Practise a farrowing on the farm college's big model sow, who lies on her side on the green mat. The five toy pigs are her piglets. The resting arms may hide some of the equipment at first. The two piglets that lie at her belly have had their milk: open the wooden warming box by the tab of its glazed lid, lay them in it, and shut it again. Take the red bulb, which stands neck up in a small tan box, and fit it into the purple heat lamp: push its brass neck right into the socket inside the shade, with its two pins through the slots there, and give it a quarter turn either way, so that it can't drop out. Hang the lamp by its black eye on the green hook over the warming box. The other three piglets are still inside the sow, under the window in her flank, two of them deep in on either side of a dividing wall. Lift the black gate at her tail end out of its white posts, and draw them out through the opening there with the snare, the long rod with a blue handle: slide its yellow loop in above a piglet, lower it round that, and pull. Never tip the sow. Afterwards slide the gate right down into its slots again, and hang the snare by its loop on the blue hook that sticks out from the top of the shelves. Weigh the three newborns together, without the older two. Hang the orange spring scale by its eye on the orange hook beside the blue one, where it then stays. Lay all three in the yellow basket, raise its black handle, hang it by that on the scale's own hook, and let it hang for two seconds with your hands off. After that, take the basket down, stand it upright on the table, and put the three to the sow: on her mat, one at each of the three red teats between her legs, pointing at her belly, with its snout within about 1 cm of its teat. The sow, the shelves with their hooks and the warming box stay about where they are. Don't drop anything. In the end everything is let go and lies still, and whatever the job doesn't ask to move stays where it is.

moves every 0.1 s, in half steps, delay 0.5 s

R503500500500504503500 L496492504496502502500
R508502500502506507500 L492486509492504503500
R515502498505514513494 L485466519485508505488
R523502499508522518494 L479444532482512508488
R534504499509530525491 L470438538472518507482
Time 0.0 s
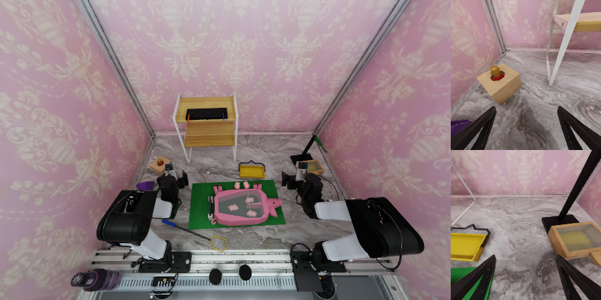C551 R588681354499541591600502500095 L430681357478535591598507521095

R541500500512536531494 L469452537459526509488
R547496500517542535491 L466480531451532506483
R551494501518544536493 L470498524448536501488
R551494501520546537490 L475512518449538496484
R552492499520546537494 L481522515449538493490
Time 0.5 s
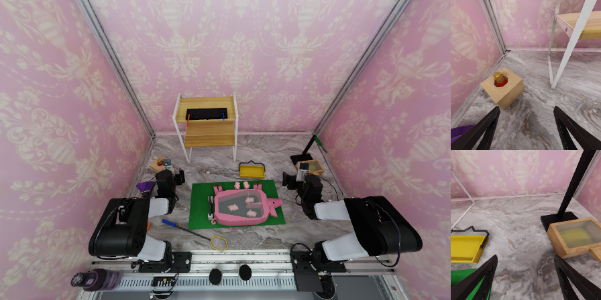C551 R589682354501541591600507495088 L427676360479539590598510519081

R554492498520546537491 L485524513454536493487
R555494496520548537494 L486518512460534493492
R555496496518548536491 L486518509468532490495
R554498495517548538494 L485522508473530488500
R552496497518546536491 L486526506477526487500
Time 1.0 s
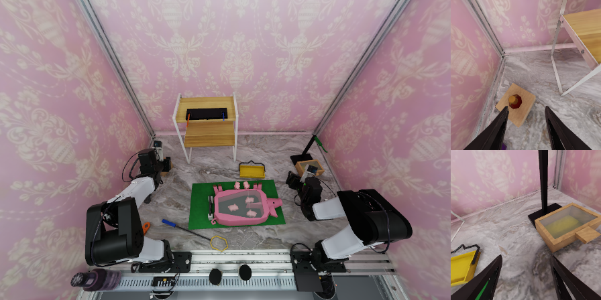C551 R595683354515537592593527474074 L417666370489557581599515503054

R552496499518546536494 L488524508481524485500
R548498501515542533492 L493520507485522486500
R547500502515542531495 L493514507490520488500
R544502500512538528494 L497508506491516489500
R541506497511536526500 L499504504494514489500
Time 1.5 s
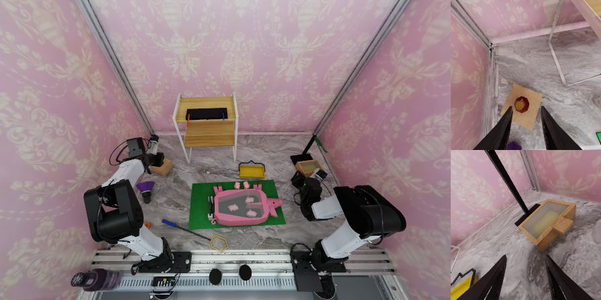C551 R603684353531535589576548455060 L411669375503573569598509485044

R538508494508532524494 L502500504497510492500
R534508496507530522500 L504498501498508493500
R527506498505522515500 L504496501500506494500
R524504498503522514500 L503494503501504496500
R524504498503520511500 L502494504
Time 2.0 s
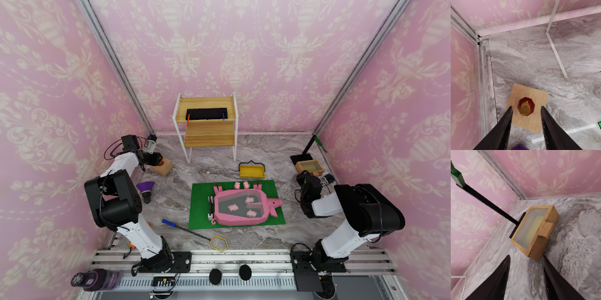C551 R610683353543534583553565446049 L407673376514578561597502476044

R525502499503520511500 L500494506
R525500499505520510500 L500494506
R521500498503516508495 L500494506
R517500499502514507495 L500494506
R514500499502512504500 L500494506
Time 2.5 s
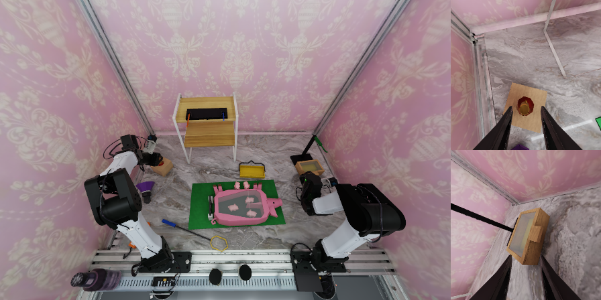C551 R614685352549537579538572442044 L408674376516579559596500474044

R513496501501510501500 L499494504
R513494501500508500500 L500496503
R511494502501506499500
R511494502501506499500
R511492502501506499500
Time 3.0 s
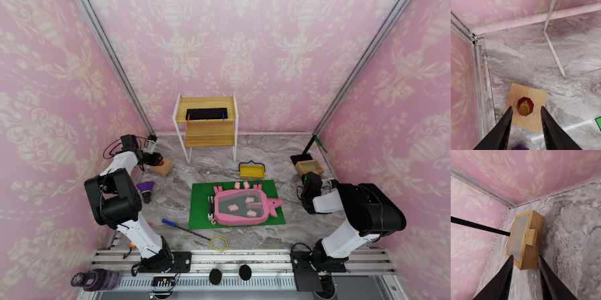C551 R616686352552539576529575441040 L408674376517578560596499473044

R509492503501506499500
R509492503501506499500
R509492503501506499500
R509492503501506499500
R509492503501506499500
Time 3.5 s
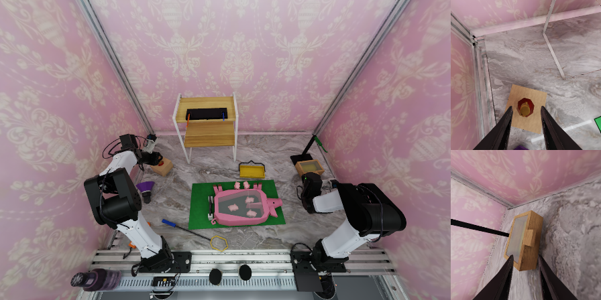C551 R616686352553539575528576441040 L408673377518578560596499473044

R509492503
R507494501
R507494501
R507494501
R507494501
R507494501
R507494501
R507494501
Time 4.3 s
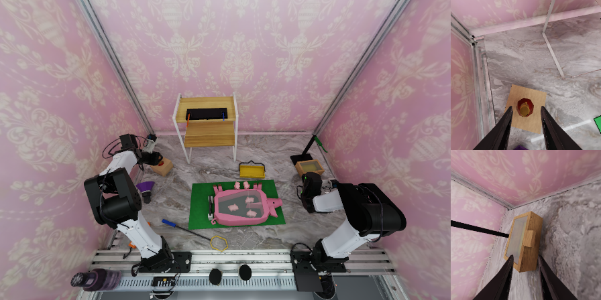C551 R617686352554539574527575440040 L408673377518578560596498473044

R506494503
R504496501
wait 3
R509504511 L496510502
R516508521 L494520503
R525516534 L494530503
R527526541 L493536505
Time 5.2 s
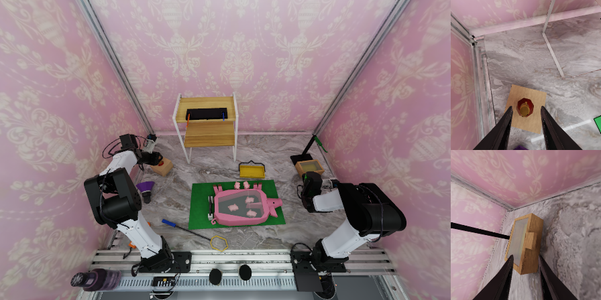C551 R617685352555539574527576440040 L408673377518578560596498473044

R518508539498492493500 L496538502
R508486535498490487500 L497542497
R494462527493488475500 L497538497
R488450525489488465500 L499530499
R486436530488490454500 L499520499501500501495
R483424536488490448500 L498514496501500501495
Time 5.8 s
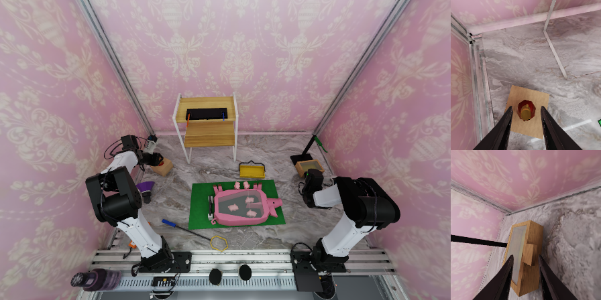C551 R623687356558539571524575439040 L407677378519578560596498472044

R480420542488490445500 L498512496500500500495
R478420548489488444500 L500514494500500500495
R476428549488488445500 L500514494500500500495
R476442546485490445500 L500512494500500500495
R479460543481494447500 L498514493499500499495
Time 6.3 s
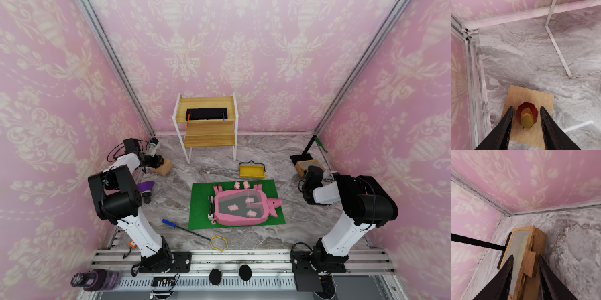C551 R625685358563536569537564433040 L407681378519578560596498472041

R479472540477496449500 L500514492499500499495
R479472540478498453500 L500514492499498499495
R478474542478498456500 L501512493499498499495
R479486546474500460500 L501512493499498499495
R476494549472500466500 L501512493499498499495
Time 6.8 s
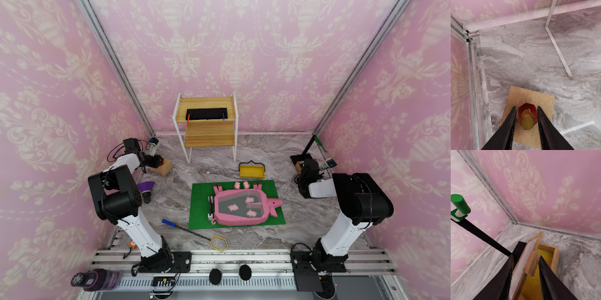C551 R623673366570521568556543429040 L407681378519578560596499472032

R480506539474498476500 L501512493499498499495
R481514532474498481500 L501512493499498499495
R481520529477498484500 L500510494500498500495
R481522532478498485500 L498506496500500500495
R483524528480498489500 L497500500500500500495
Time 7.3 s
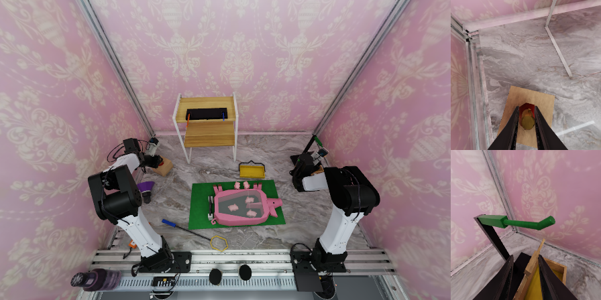C551 R622666374575509566563522425040 L407681378519578560596499472024

R483522525483496492500 L499502499499498501495
R480518525487494493500 L499502499500498500495
R480520525488494495500 L499502499500498500508
R478520526488494495500
R481520523488494495500
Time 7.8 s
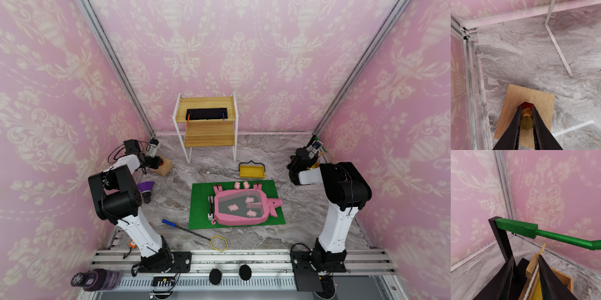C551 R621664380577506563562509422040 L407682377519578560596498472018

R481520518490494496500
R481520512491494497500
R482518511493494496500
R481518509494492497500
R481518509494492497500
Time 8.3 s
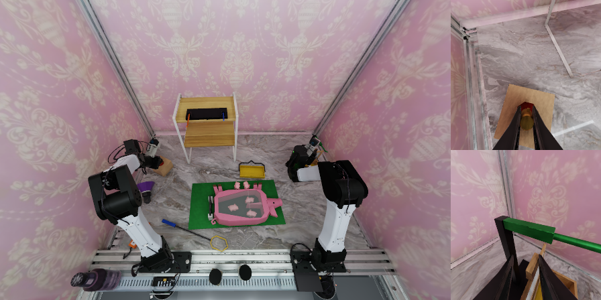C551 R621664383578507562562504421040 L407682377519578560596498472018

R481516509496492499500
R481516509496492499500
R481516509496492499500
R481516509496492499500
R481516509496492499500
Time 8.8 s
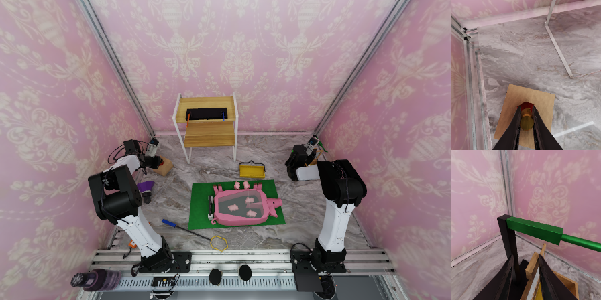C551 R621665384579507561562502421040 L407682378519577560596498472018

R483514509496494499500
R488510508
R495504506
R497498503
R499498504
R499498504
R499498504
R499498504
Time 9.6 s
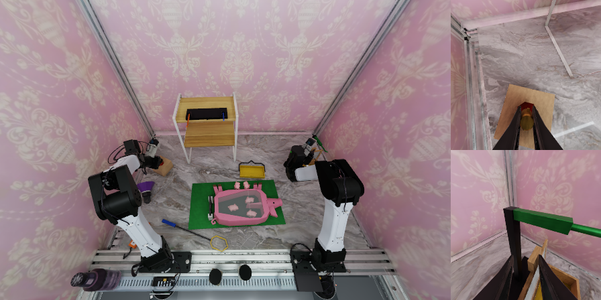C551 R619667385578508562563500422040 L407682378519577561596498472018

R499498504
R499498504
R497498503
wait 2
R497498509 L500488497
R496498516 L500478497
R486498503 L500464497
R477498487 L500450500
R457496461 L500438503
R445496441496498502500 L500426508506502500500
R460486444 L501424514510504501500
R458472445496502507500 L501414520516504501500
R454474447488500510500 L502406524518506501500
R458488448482500511500 L501404528521506501500
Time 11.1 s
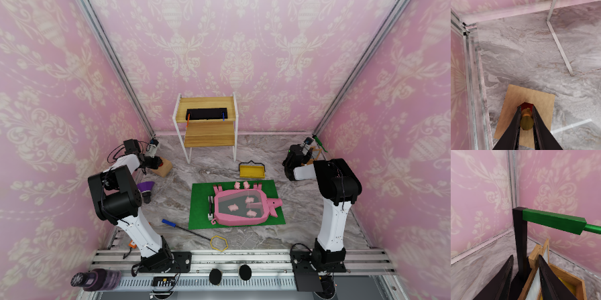C551 R616668386576508564564500423040 L407683376518580557596497473018

R447498448474494511500 L500386533523506502500
R447514445464494513500 L500370533526506502500
R460518452466496510500 L500374533526506502500
R451512452464492513505 L509368525524506503500
R446508455462490514505 L516368518521506503500
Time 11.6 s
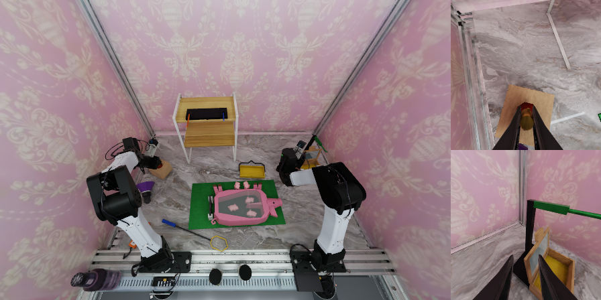C551 R603666380571513569570498428040 L407681373518584551597495475018

R455502461468492514500 L517386513517506502500
R456500459471492514500 L537416496510506504500
R462504456469494512500 L557448477503506503500
R457504455468492511500 L574468462496504504500
R467498462476494508500 L558470472
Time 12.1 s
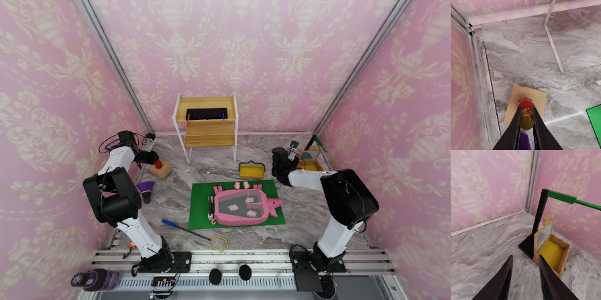C551 R590667374564531570576490435042 L406670374517584552597496475018

R470496462478494509505 L551474474497502503500
R469496460475494509505 L553478473497500503500
R457492461472492512500 L562484462493500505500
R466490466479496511500 L556478472
R469500460476496508500 L556478475499500501500
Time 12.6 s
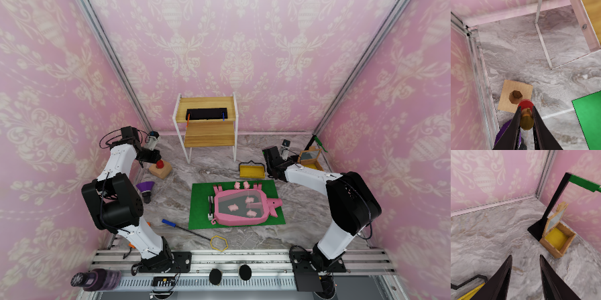C551 R578669370555548569582485445044 L415665368515587547596498473018

R469510457472494507500 L556482472496498502500
R460510458469492510500 L564488464492498503500
R470510464475494507500 L554484474
R467520462470494505500 L557488477494498500500
R463526458465492506500 L560490476492496500500
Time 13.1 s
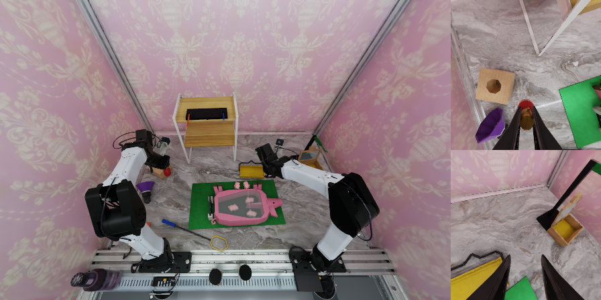C551 R569668366546561565587484454048 L426667359512592536596499471018

R455524458463490507500 L566496473487496502500
R444526451461488510500 L578502472483496503500
R440530447458486510500 L580508473479494502500
R454528452463490507500 L560508482482492502500
R453532448461488507500 L556512492480492501500
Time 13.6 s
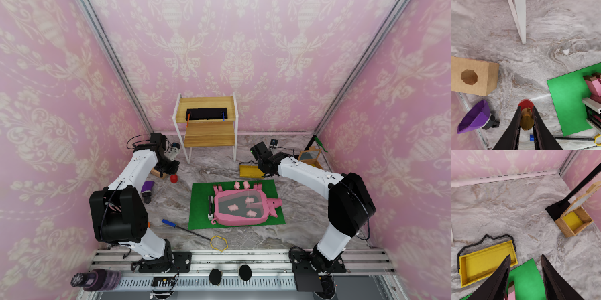C551 R559669362536572559591485462048 L436670351508596526596500471018

R451534447458488507500 L561512499479492502500
R460526455465490506500 L551504507486494501500
R456528451463488507505 L558506505486494501500
R454528447461488507505 L558508499483494501500
R449528450459486509500 L560508503480494501500
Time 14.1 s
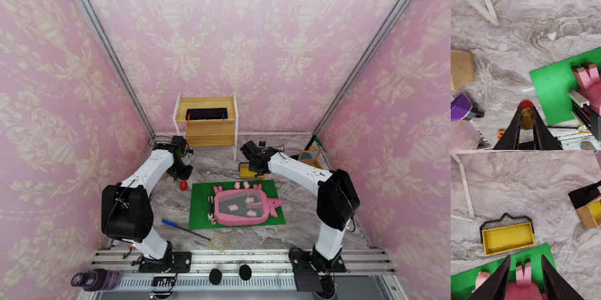C551 R545673358523585547596487476048 L450674343503599511595501469018

R446530450458484507500 L559510501480494501500
R454528447461484504500 L552508497482494499500
R464524450465486503500 L542502496484494499500
R481518455470490500500 L531496499489494498500
R490514461474492498500 L527494500493496496500
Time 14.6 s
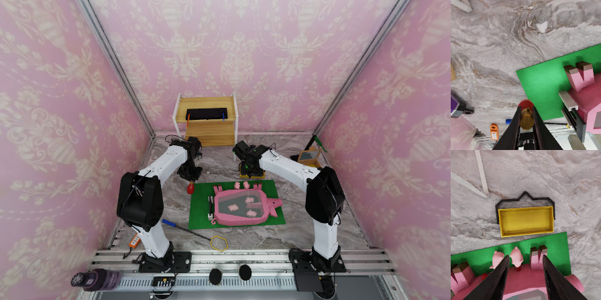C551 R532677353512594532599492487053 L459678342498600498595502470018

R494510465477492498500 L524494500493496496500
R495510468479492497500 L526496502494496495500
R502508472483494495500 L523496505495498493500
R503508473484496494500 L519494504497498494500
R506508473484496494500 L517492505498498493500
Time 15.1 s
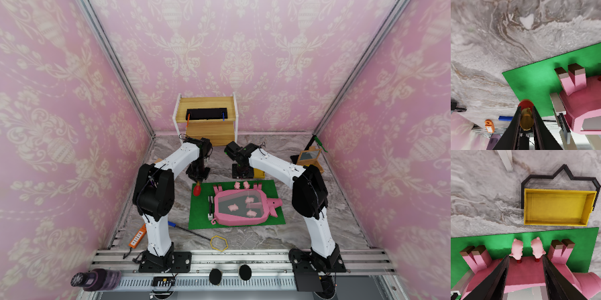C551 R521682349502599517600499497053 L466681341494599488596503471018

R502508474486496495500 L517492505498498493500
R505508474486496495500 L519492506498498493500
R508508474487496493500 L519492506498498493500
R506506476487496493500 L519492506498498493500
R509504478487496493500 L516492506498498493500
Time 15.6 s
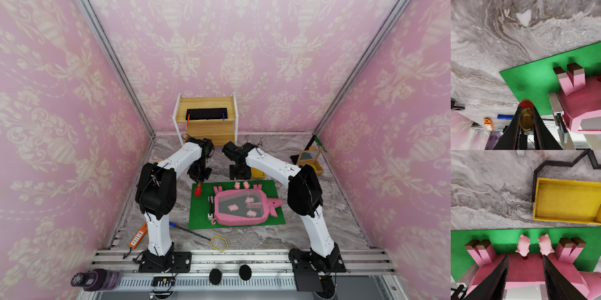C551 R517683347499600510600501500053 L467682340493599486596503471018

R512504481490498493500 L516494506498498493500
R518504481491498492500 L514494505498498493500
R518504481491500492500 L513496501498498493500
R519504482491500492500 L513496501498498493500
R519504482493500490500 L514496502498500493500
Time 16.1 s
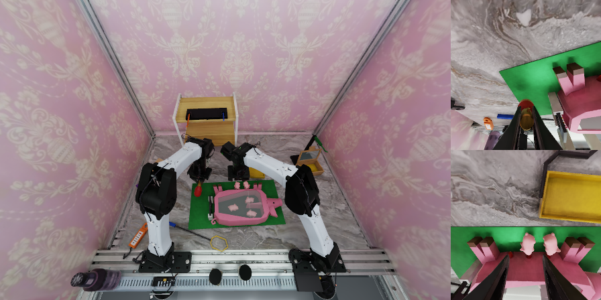C551 R514684345497600506600503502053 L467681341493599486596503472018

R519504482493500490500 L514496502498500493500
R519504482493500490500 L514496502498500493500
R519504482493500490500 L514496502498500493500
R519504482493500490500 L514496502498500493500
R519504482493500490500 L511496502
R518504484494500492500 L507498501
R514504488495500493500
R511502494
R508502497
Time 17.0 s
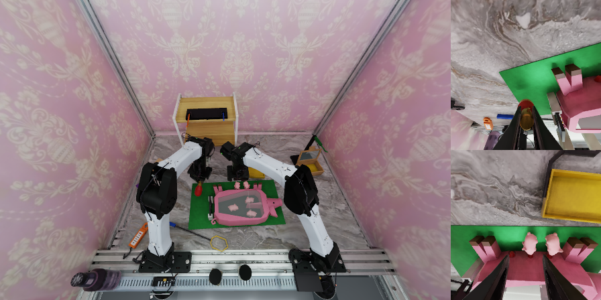C551 R514684345496600505600504503053 L468681341493599486596502472018

R507502498
R506502500
R506502500
R504502501
R504502501
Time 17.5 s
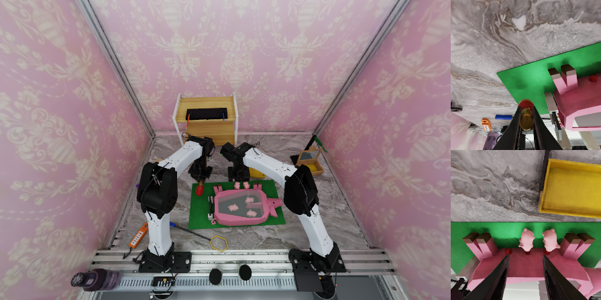C551 R515684343499600502600501503053 L469681341495599485596500472018

R504502501
R504502501
R504502501
R504502501
R504502501
R504500501
R503510500499496499495 L500514500
R500520500499492499495 L500528500
R500536500497490497500 L501544501
R500550500497492500500 L500558503
R501556499 L503562511
R500556500 L505560521
R496546504 L507554522
R495540506 L505550518
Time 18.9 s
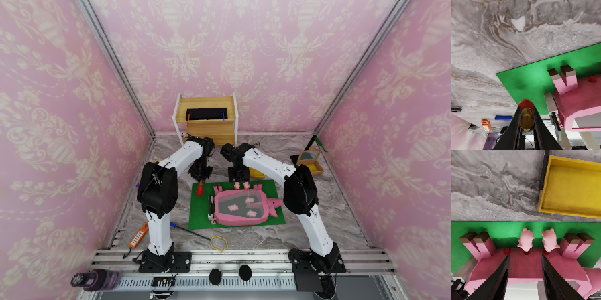C551 R516685343500600501600500505049 L469682341496599485596500472018

R496532504 L503548511
R497528503 L503548508
R499522501500500503495 L501540501500498500522
R500516500499500501495 L500530497499498501522
R500512500499500501495 L498522496499498501513
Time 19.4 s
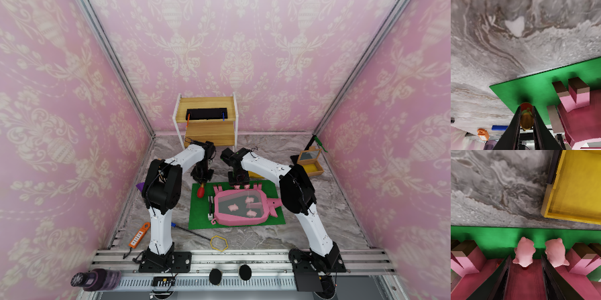C551 R516694342501600500600499508049 L470690343495599485596500472018

R501510499499500501495 L499514499
R500508500499500501495 L499512499
R501508499499500501495 L499512499
R501508499499500501495 L499512499
R501508499499500501495 L499512499
